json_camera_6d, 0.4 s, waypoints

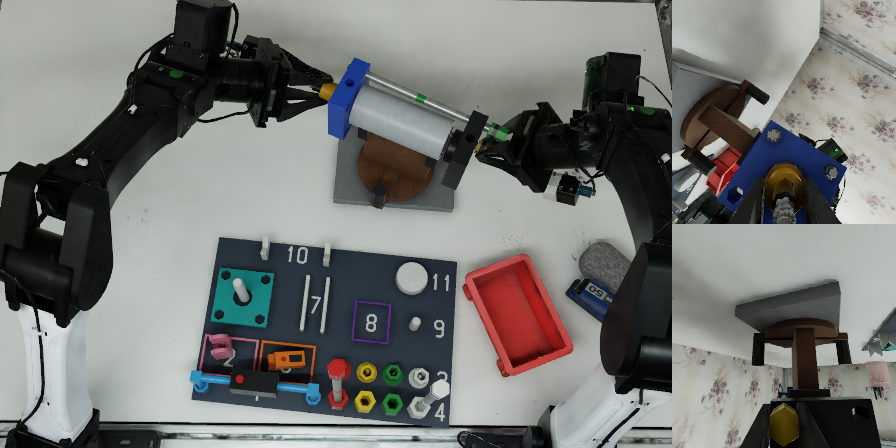R 209 -101 962, -65 -3 76, -42 85 -33, 17. L -21 -185 955, 91 0 41, 26 -78 -57, 25. Camera 990, 1 -34 -94
{"right": {"position": [0.209, -0.101, 0.962], "rotation": [0.630, 0.532, 0.566, -0.421, 0.846, -0.326], "gripper": 0.017}, "left": {"position": [-0.021, -0.185, 0.955], "rotation": [-0.316, -0.625, 0.714, 0.255, -0.781, -0.571], "gripper": 0.025}}

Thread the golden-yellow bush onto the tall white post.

{"right": {"position": [0.209, -0.101, 0.962], "rotation": [0.630, 0.532, 0.566, -0.421, 0.846, -0.327], "gripper": 0.000}, "left": {"position": [-0.039, -0.190, 0.960], "rotation": [-0.324, -0.625, 0.710, 0.255, -0.780, -0.571], "gripper": 0.000}}
